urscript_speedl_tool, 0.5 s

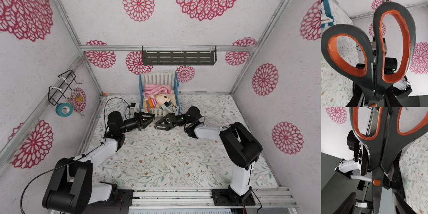R -23 560 345, -96 -8 -28, -16 95 28, 57. L -49 549 385, 93 2 38, 8 -99 -15, 30. Camera 804, -1 77 64, 100 1 0

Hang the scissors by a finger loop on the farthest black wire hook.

speedl(in_tool([-0.002, -0.001, -0.017, 0.00, 0.00, 0.00]), a=5) # right
rq_move(95) # right
speedl(in_tool([0.066, -0.013, -0.068, 0.33, 0.39, 0.26]), a=5) # left
rq_move(255) # left
